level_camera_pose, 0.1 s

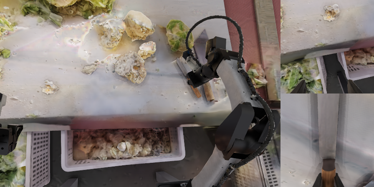R 333 748 246, -4 100 2, 88 3 47, 17. L -276 578 36, 6 92 39, 99 -1 -12, 57. Camera 771, 14 96 24, 99 -15 0
R583687311496600502588503547017 L431644259506592539599499488057

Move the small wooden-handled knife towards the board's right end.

R579684309497600504596502527009
